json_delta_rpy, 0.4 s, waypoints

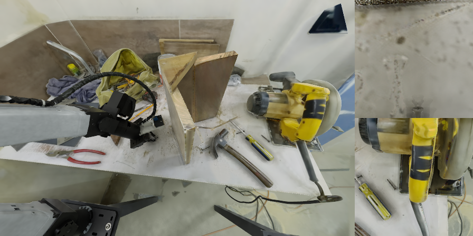R 279 -356 314, 46 1 -89, 0 -100 -1, 93. L 284 161 15, 17 -46 -87, -93 -36 1, 17. Camera 112 12 457, 53 11 -84, 11 -99 -6

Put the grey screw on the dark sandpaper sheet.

{"right": {"position": {"x": 0.0, "y": 0.1, "z": 0.1}}, "left": {"position": {"x": 1.1, "y": 0.1, "z": 0.0}, "rotation": {"roll": 0.1, "pitch": -0.2, "yaw": 0.1}, "grip": 0.00}}
